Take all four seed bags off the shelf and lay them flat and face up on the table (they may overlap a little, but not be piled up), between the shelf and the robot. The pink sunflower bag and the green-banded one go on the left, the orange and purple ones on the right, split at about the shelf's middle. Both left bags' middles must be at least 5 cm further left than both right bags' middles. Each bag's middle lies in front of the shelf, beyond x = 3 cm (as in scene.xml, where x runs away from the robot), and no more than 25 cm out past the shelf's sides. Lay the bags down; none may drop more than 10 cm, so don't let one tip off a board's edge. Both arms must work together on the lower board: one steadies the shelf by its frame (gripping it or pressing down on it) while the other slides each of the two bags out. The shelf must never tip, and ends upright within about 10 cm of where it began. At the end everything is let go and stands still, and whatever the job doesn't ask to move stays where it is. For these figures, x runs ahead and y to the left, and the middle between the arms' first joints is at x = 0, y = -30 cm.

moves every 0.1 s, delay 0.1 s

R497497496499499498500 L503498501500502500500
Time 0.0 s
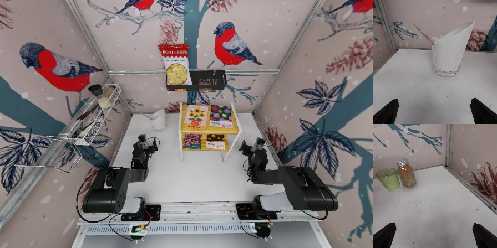C550 R608674355530519593595507468092 L435672360492519598600498508092

R494494492499498497500 L507496503501505500500
R487485482498496493500 L515490506502510500495
R480478474498495490500 L522483510503516500495
R484483478497496491500 L520483509503514501500
R486490476494497489500 L523480510504517501495
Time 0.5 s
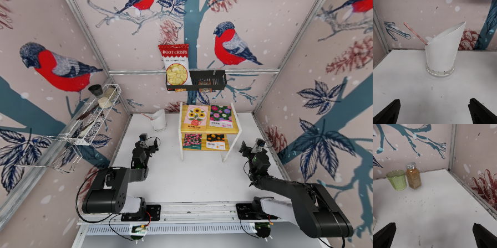C550 R604669351527517595596503472092 L437671361499519598600497502088

R486498473489497487500 L525481509503518501495
R484498472490497487500 L524482509503518501500
R484494470490497487495 L526480509503519501500
R485499470488498485495 L526481509503519501500
R486498471488498485500 L525481508503519500500
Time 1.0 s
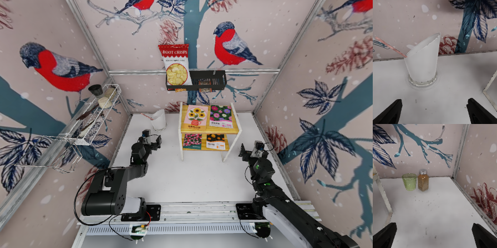C550 R595659340520513597598491481089 L447665365520516597598496480083

R487487470491498484500 L525481508504519500495
R487483469492499484500 L526483508503519500495
R487484469492499483500 L526485508502519500494
R489483467492500483500 L528485509502521500492
R493482467494501482500 L531485509502523500494
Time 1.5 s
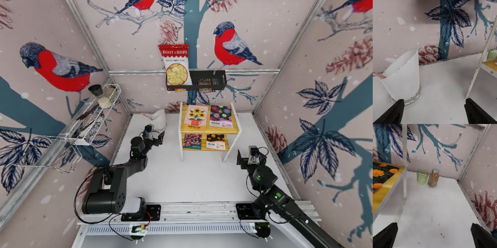C550 R585652330511515598597477493088 L454658369538511592592497462078

R499483472496503485500 L527489506501520500500
R503483474497505486500 L529487506501522500495
R504482475498506487500 L532486506501524500495
R497479479499503486495 L536482510502527499493
R495480483500503485495 L538481509502528499500
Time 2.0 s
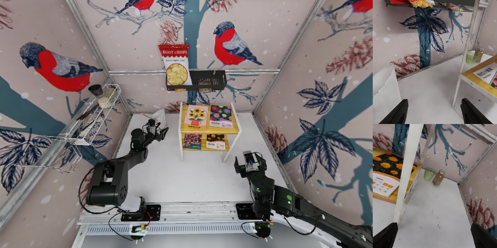C550 R575645318504521598591458505087 L464650374562507579579497438067

R490481491501501482495 L540482507501529499493
R482479497502498481500 L542483505501530498495
R477477502502496480500 L540484503500528498494
R471474505502493479500 L536487502499527498500
R478477504503495485500 L526494498498519498500
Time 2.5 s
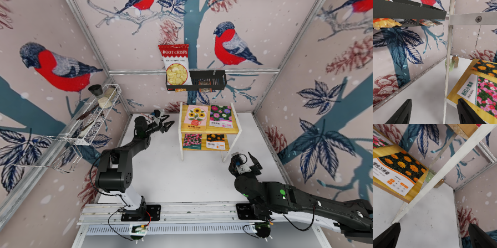C550 R565639316504523597577437512081 L477641380583502555555500417057

R474477504503493485495 L519497498497515499500
R469476504502490483495 L515500497496512499500
R474477503502492488500 L511500499497509499500
R469476504502491487500 L508501499497506499500
R464478504502489484500 L506504498497504499500
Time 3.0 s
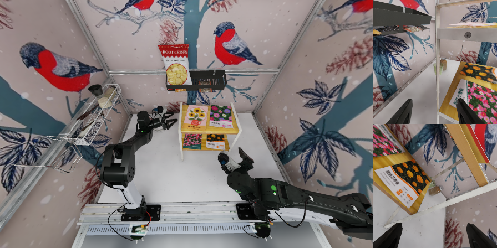C550 R555634318500522598559421518077 L482638381590501543543500410056

R471479503502491488500 L506504499498503500500
R468477503502490487500 L505504499498503500500
R465475504502488485500 L505504500498503500500
R470478503502490488500 L505504500498502500500
R467478503502489487495 L504503500
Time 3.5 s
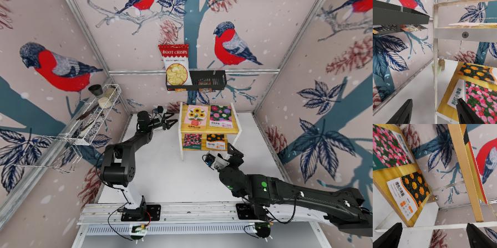C550 R543629320493522597538411523077 L483638380591501541541499409056

R465477503503489484495 L504503500
R470479503503491488500 L504503500
R469479503503490488500 L504503500
R471480502503490488500 L504503500
R470478502503490488500 L504503500
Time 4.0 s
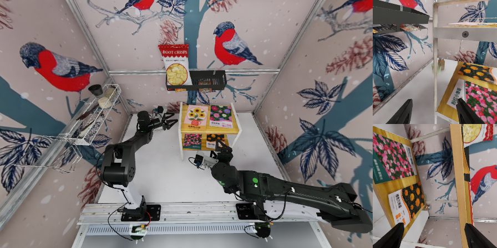C550 R532625322487523596517405525073 L483638380591501541541499409056

R473479502503491490495 L503502501
R477482501503492491495
R480483501503493493500
R483485501502494494500
R486486501502495496500
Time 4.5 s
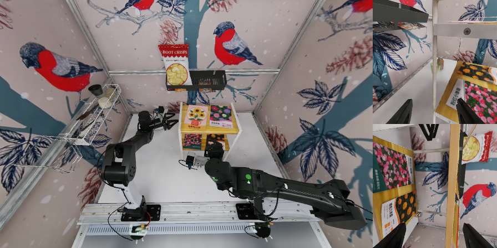C550 R523622323482523595501403524068 L484639380592502540540498408056

R488486500502496498500
R489487501502496498500
R489487501502497498500
R488486501502497499500
R491487501502497500500
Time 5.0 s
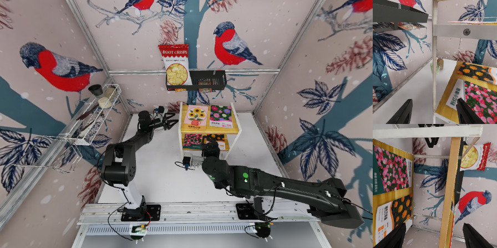C550 R519620324479524595492403523068 L484639380592502540540498408056

R494489500
R496489500
R497490500501499503500
R498490500501500503500
R498490500501500503500
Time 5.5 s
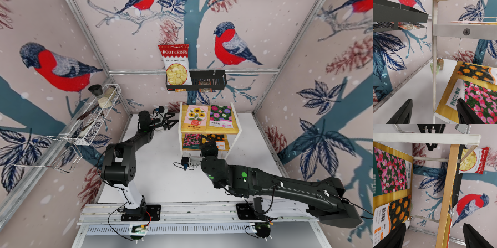C550 R518619324478524595489403522068 L484639380592502540540498408056

R498490500501500503500
R498490500501500503500
R498490500501500503500
R498490500501500503500
R498491500501500503500
R499495500
R499498500
hold
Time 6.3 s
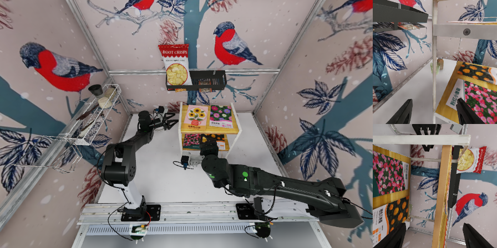C550 R517617324477523595491403521068 L484639380592502540540498408056

hold
R499499510 L505500502
R499500521 L511501505
R498500533 L518501508
R497500541 L522503511
R495499540500497501500 L520503512
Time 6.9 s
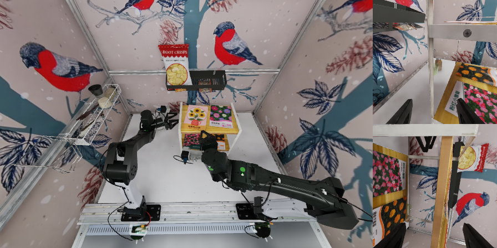C550 R518618331479523595491403521068 L488639381593501537537498407056

R493502539500496502500 L520503514499496500500
R492506537500495502500 L520503515499495500500
R492514526501495502500 L514502512499496500495
R492520515501495502500 L506502509499496500495
R494523505501496502500 L499502507499496500492
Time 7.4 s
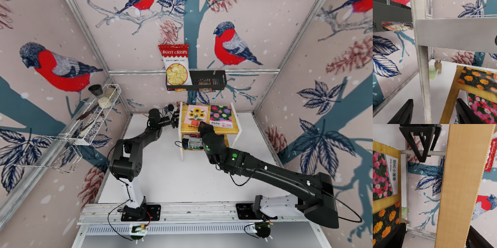C550 R518621346480524595491403522068 L497639384593501537537499407055

R495526501500497501500 L497502506499496500492
R496521493 L497502505499497500492
R497521485498498498500 L497501504499497500492
R499521476497498496500 L497502504499497500492
R500521467496498495500 L497502504499497500492
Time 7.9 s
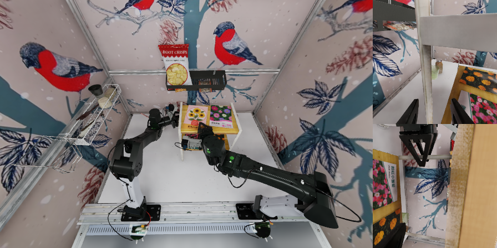C550 R517623346477518596497402518068 L497640385592501538538498408039

R503521464496499494500 L498503504499497500492
R506521465495501494500 L498505503499498500492
R508514474499502495495 L498505503499498500492
R508508480502502495495 L498505503499498500492
R509498489506502496492 L498503503500498500492
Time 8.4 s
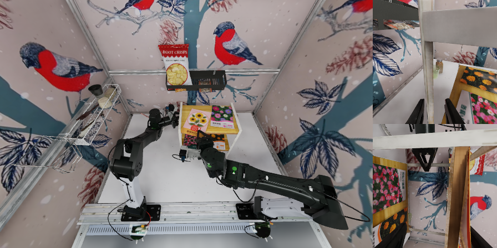C550 R514623334473518595497402517067 L497640385592502538538498408026

R507491493509502497492 L498502502500498500492
R506485496510502499492 L498502502500498500492
R506487497508501500492 L498502502500498500492
R506483497508501502492 L498502502500498500493
R506484497507501502492 L498502502500498500495
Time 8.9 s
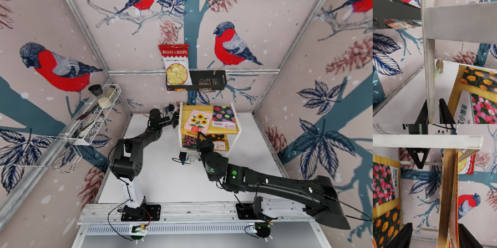C550 R514620332475509596495400508051 L497640385592502539539498408011

R506485497507501503492 L498502501500499500495
R506489497505501502492 L499502500500499500495
R506493497504501502492 L499502500499499499495
R506496496502501501492 L499502500499499499495
R506499496501500501492 L499502500499500499506
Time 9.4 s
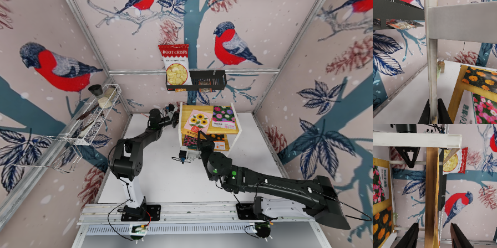C550 R515616332475503597496400502037 L497640386592502540540499408007

R505500497501500501492 L499502500
R506500497500500501492 L499502500
R505500497500500501492 L499502500
R505500497500500501492 L499502500
R505500497500500501492 L499502500
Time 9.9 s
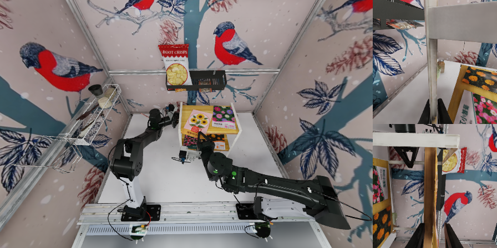C550 R515615332475502597496400501022 L497640386592502540540499408007

R505500497500500501492 L499502500
R505500497500500501492 L499502500
R505500497500500501494 L499502500
R505501497500500500495 L499502500
R503501498500500500495 L499502500
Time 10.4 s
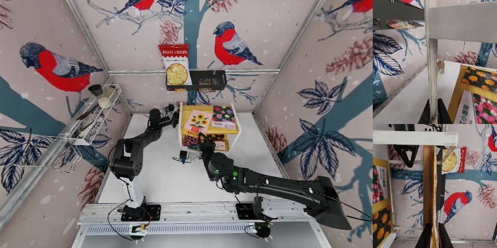C550 R515615331475502597497400501008 L497640386592501540540499408007

R501502499500501500495 L499502500
R501502500 L499502500
L499502500
R501502500 L499502500
R500502500500500500506 L500502500
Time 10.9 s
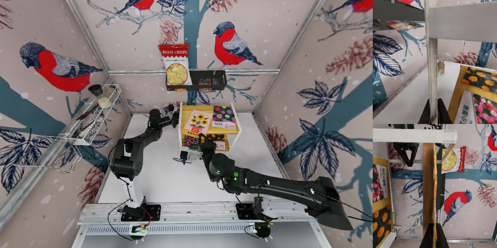C550 R516615331475502597497400501003 L497640386592501540540499408007

R500499500 L500502499
R500496500 L500502500
R500493500 L500502500
R500490500 L500502500
R500489500
R500490500
R500491500
R500492500
R500492500
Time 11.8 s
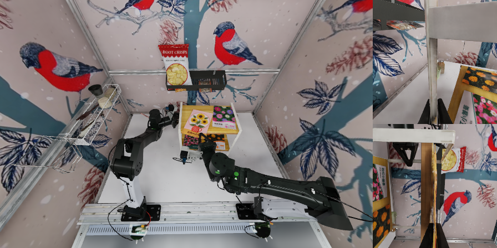C550 R516614331475502597496400501003 L497640386592501540540499408007

R500492500
R500491500
R500492500
R500492500
R500491500
R500491500
R500492500
R500491500
R500492500
R500488494
R499485487
R498481474500499501500
R498480465500498501500
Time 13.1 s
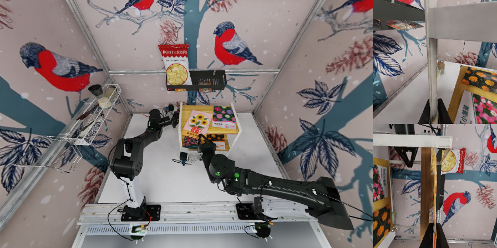C550 R515613328474502597496400501003 L497640386592501540540499408007

R499482465
R500486465500499500500
R500489464500498500500
R499490461499496500500
R501491472
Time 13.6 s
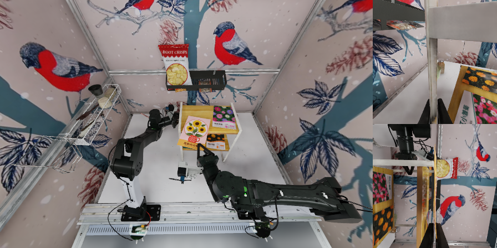C550 R512609312466502594497400501003 L497640386592501540540499408007

R504492472498497499500
R506495469497496499500
R506495460496493499500
R507496472497495499500
R503508478495496498500
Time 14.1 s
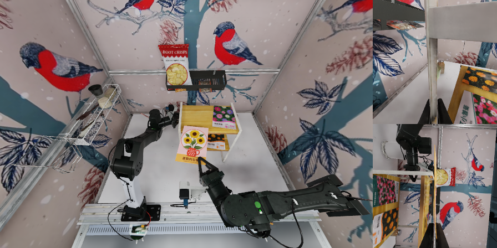C550 R511606296456504590496400503003 L497640386592501540540499408007

R499522480494496496500
R497520483495496497500
R492528491496498497500
R487536500496500497500
R481546501495499495500
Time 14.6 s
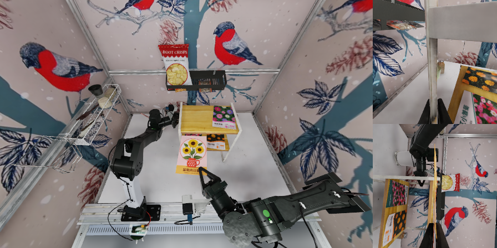C550 R511611289451510587494400508003 L497640386592501540540499408007

R482541501496498495500
R482540502495498497500
R482540502495498498500
R479546502494498498500
R481538502495498498500
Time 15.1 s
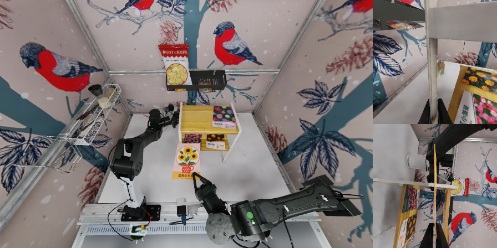C550 R506626289450516585488401512003 L497640386592501540540499408007

R481538502495498499500
R481538502494498500500
R478545502494498499500
R482539502495498499500
R482538502495498499500
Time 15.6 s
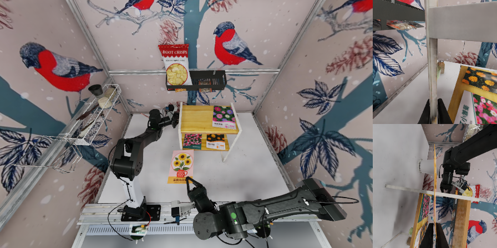C550 R500641290449522583484403516003 L497640386592501540540499408007

R482538503494498500500
R479544503494498500500
R483539503495498499500
R483539502495498499500
R481539503494498500500
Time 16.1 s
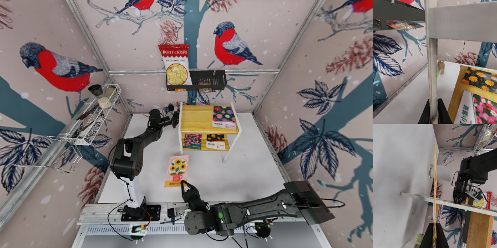C550 R494655290448528581480404520003 L497640386592501540540498408007

R479545503494498499500
R484540503495499498500
R485540503495499498500
R484540503495499499500
R483544504494499499500
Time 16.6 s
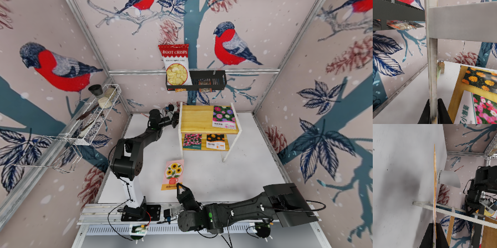C550 R488667290447533578478406524003 L497640386592501540540498408007

R486544503495499499500
R488539503496499501500
R491528502497499502514
R495522503498500502507
R499516503496500500524
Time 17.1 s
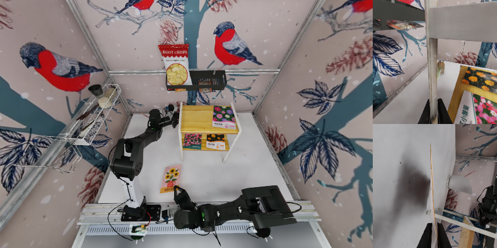C550 R484682290446537576475407527010 L497640386592501540540498408007

R500515503494501497518
R503519502488501492528
R504521500483501487517
R504520498479501484523
R507519496477501483515
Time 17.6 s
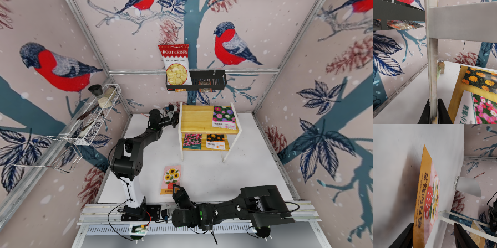C550 R483686290448547572471412537050 L497640386592501540540498408007

R513511492481501485513
R518503488484501486506
R521485492490502491500
R520469498495503495500
R523466511501505500500
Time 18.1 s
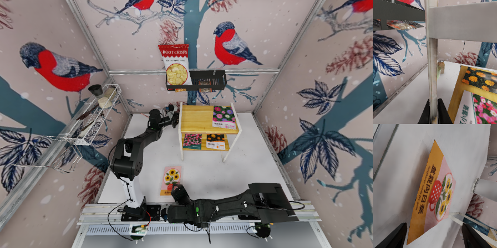C550 R486685288456565562461424552066 L497640386592501540540498408007

R526471523506508502500
R528480530509509502500
R532487537512511501500
R530486541513512502500
R528481542514512505500
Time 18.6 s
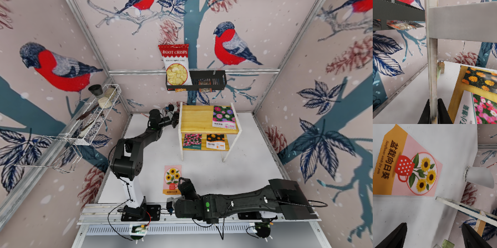C550 R495675295458559569469419550066 L497640386592501540540498408007

R519483531511509504500
R519482531512509504500
R520482533513509504500
R526481539515511504500
R521484531512509503500
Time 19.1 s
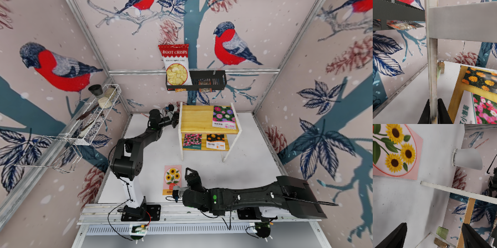C550 R503670307463546580479411542066 L497640386592501540540498408007

R517481528512508504500
R515482526511508504500
R517484526511508503500
R517485526510508503500
R514486521509506502500
